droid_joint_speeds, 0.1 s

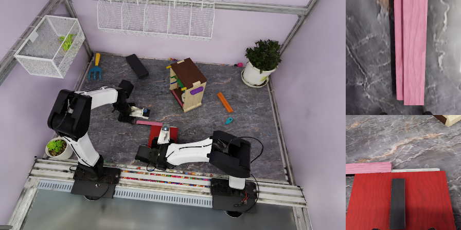R joints 82 107 60 -30 50 77, 182 23 65, 79 3 -61, -1 -100 -7, 38. L joints -13 100 57 -43 11 78, 288 201 21, 2 -21 -98, -100 2 -2, 28. Camera -160 -30 888, 50 3 -87, 10 -100 2

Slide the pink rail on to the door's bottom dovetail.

[0.07, 0.20, 0.18, -0.09, -0.02, 0.12, 0.58, 0.02, 0.02, 0.02, -0.03, 0.02, 0.05, 0.74]
